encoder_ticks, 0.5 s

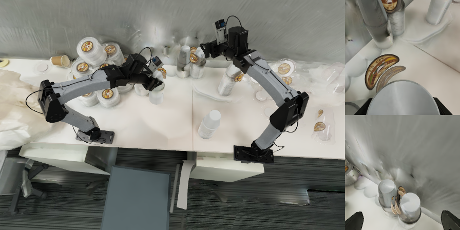R joints 36 99 97 -22 0 0, 428 -117 337, 73 54 -41, 59 -81 0, 91. L joints -49 80 67 -28 0 0, 266 120 229, 50 -57 -65, -76 -65 0, 66. Camera -272 -4 984, 42 3 -91, 11 -99 2
2458,3178,3156,1794,2045,2048,91,1485,2954,2808,1732,2046,2045,66

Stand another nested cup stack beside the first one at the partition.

2408,3026,3010,1737,2043,2049,92,1567,3071,2950,1755,2042,2047,40
